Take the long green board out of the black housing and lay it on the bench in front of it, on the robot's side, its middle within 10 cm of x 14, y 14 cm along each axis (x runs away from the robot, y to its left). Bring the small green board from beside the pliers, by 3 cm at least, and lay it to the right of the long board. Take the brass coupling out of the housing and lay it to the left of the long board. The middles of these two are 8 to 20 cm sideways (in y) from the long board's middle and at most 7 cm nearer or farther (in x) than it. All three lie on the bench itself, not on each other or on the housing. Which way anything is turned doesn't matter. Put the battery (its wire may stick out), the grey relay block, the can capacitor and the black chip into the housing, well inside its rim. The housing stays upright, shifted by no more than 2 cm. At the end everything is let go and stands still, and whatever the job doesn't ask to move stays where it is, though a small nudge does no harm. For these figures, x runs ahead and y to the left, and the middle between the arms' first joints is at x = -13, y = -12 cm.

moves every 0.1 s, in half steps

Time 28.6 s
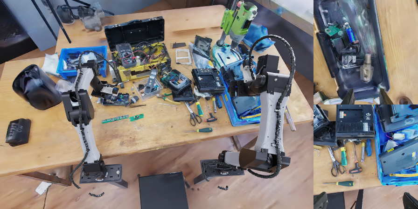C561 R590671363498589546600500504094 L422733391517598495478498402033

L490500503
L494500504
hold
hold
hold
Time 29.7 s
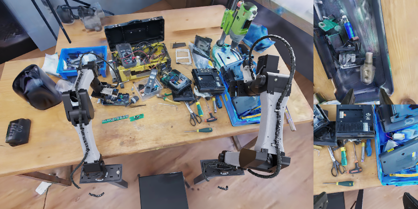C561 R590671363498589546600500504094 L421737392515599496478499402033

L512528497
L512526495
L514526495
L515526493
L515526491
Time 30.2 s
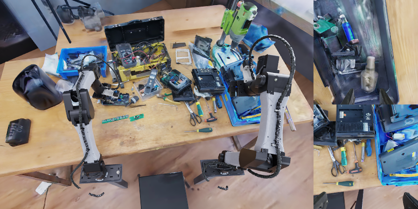C561 R590671363498589546600500504094 L422740392515599496478500403033

L515526491
L513524491
L513520493
L511514493
L511512493
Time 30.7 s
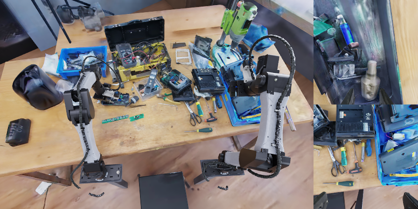C561 R590671363498589546600500504094 L422742392515599497477500403033

L511510491
L511510489494496500495
L511508491496498500495
L506506494496498500490
L502502496498498500490
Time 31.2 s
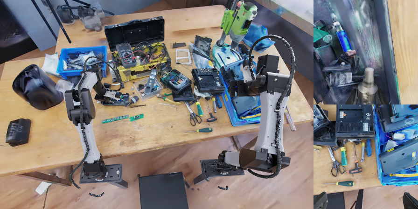C561 R590671363498589546600500504094 L424744391515599495478498402024

L500500500500498500490
L498498500500500500490
L498498500500500500495
L498498500500500500495
L500498500500500500495
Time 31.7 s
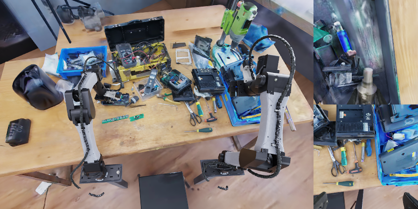C561 R590671363498589546600500504094 L424744391515599495479498402022

L500498500500500500505
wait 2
L494490500
L490480499
L486470499
L484460501
L478440502
L476424500
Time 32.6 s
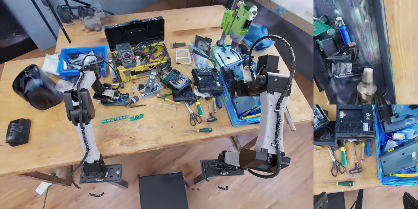C561 R590671363498589546600500504094 L422740391515599494480497402022

L471420482502492500500
L469424462502480500500
L464442439502466500500
L463452429504456500500
L463466433508450501500
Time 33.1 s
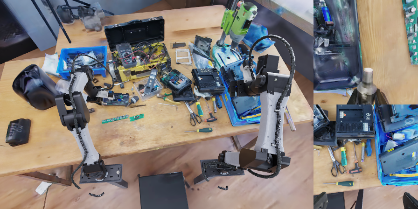C561 R590671363498589546600500504094 L415733380516598492496492400022

L462478445512446503500
L461484453514446503500
L461484457516444503500
L461484457516444503500
L461484457516444505500
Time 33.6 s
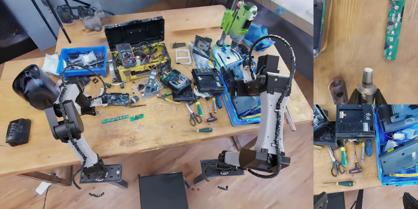C561 R590671363498589546600500504094 L408735364517599496530491405022

L463492461516448505500
L468500470516454505500
L473500484516466505500
L482508503516478505500
L487510517516488505500
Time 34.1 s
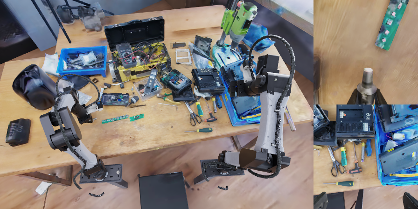C561 R590671363498589546600500504094 L404739356516599500552492415022

L491512519514494503500
L491510519514496503500
L493510518512496503500
L493506514510498501500
L495508512508498501500
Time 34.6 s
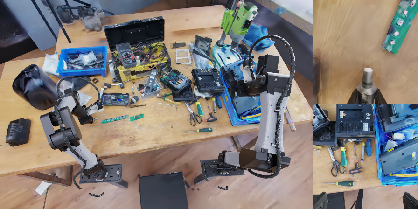C561 R590671363498589546600500504094 L403741357514599504553496415022

L495510512508498501500
L497516510
L497514510
L497508510
L497502510506498500500
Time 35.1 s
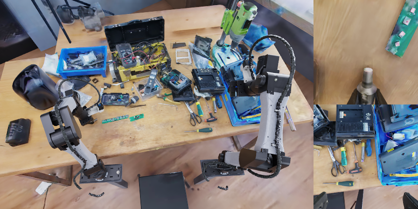C561 R590671363498589546600500504094 L403744357514599505553496415022

L497498510
L497498510
L497498510506500500514
L497498510506500500513
L497498508504500500509
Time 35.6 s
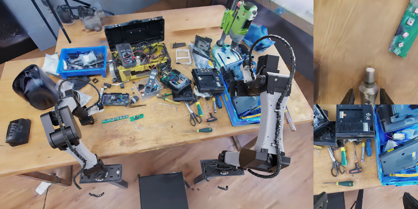C561 R590671363498589546600500504094 L403744358513599506553498416034

L500498504
hold
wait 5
L500484500
L500468500
L504436504502498498500
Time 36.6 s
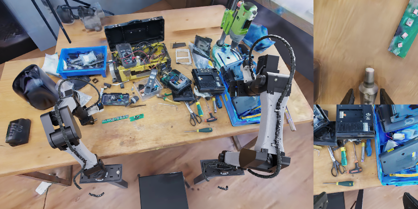C561 R590671363498589546600500504094 L403744358514599505554497416034

L507406515504494496500
L521412542513484491505
L540434557515472485505
L543466543509476483500
L550482554511472481500
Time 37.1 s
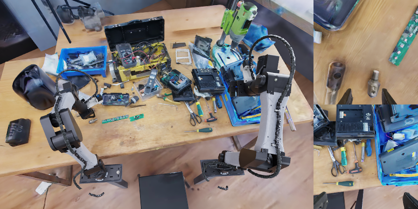C561 R590671363498589546600500504094 L407733364519597513562498422039

L549486570517466481500
L539488567517470485500
L540490577519468483500
L542494581521464482500
L537498571519470485500
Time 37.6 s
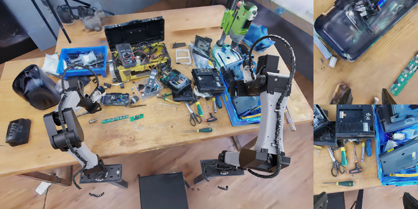C561 R590671363498589546600500504094 L415731375525593526575499434039

L543500575521470486500
L544502580523466486500
L537502571519470487500
L538500579523468488500
L538496587527464488500
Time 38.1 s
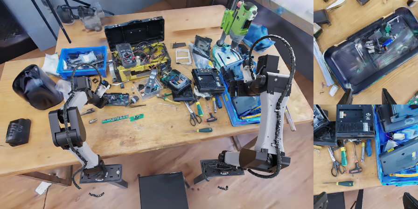C561 R590671363498589546600500504094 L423732386526588540586498448039

L533498575523470490500
L534496581527466492500
L531494589529460494500
L522494578526466496500
L526494584528464496500
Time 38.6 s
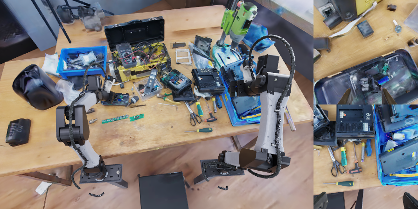C561 R590671363498589546600500504094 L432733397524581553593497463039

L523490590532460498500
L516490581530464500500
L520488576530466500500
L513484571528466500500
L509484569528468502500
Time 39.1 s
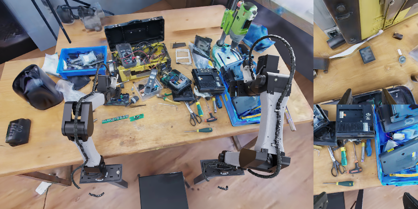C561 R590671363498589546600500504094 L438734407516574565598498478039

L509484563526472502500
L504480554524476504500
L500472554524478504500
L500468552524482504500
L502468552522482504500
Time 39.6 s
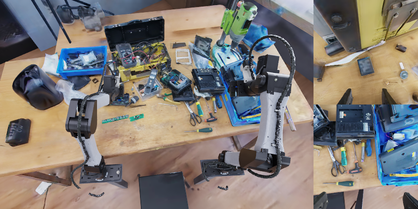C561 R590671363498589546600500504094 L440736411510571570599498487039

L504470550522484504500
L504472548522484504500
L505472546522484504500
L501472542520486503500
L499470538518490503500
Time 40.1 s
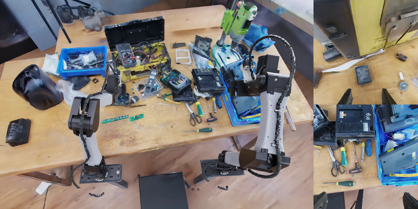C561 R590671363498589546600500504094 L442736414506568573600499492039

L497470536518492503500
L496472532516492503500
L496472532516492503500
L496474530514492503500
L498476526512494503500
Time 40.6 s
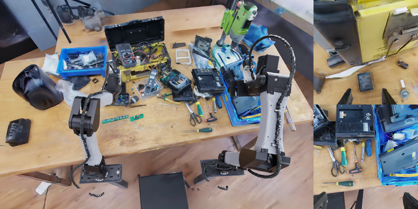C561 R590671363498589546600500504094 L442734417504565576600500495039

L501484516508498503500
L500494506
hold
L500504498
L500504498
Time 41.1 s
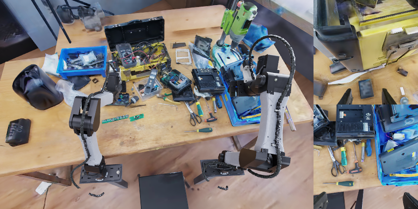C561 R590671363498589546600500504094 L441732418503563578600501496039

L500504498
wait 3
L498516502
L498530504
L498530504
L498528506
L499518508
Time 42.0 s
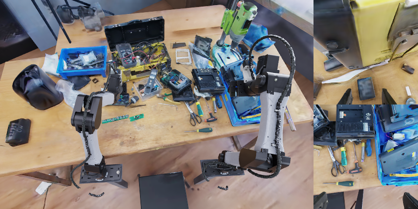C561 R590671363498589546600500504094 L442738419502564576600501496039

L499512508
L500514506
L500512506
L500512504
L498514504
